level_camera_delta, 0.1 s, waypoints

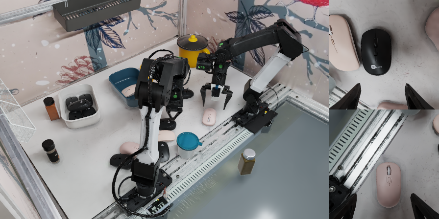R 209 781 870, -12 88 -46, -96 0 26, 86. L 28 785 830, -7 100 0, -1 0 100, 69. Camera 859, 0 68 73, 100 1 0

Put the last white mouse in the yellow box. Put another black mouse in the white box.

R500500500501500499501 L498514491498500520499
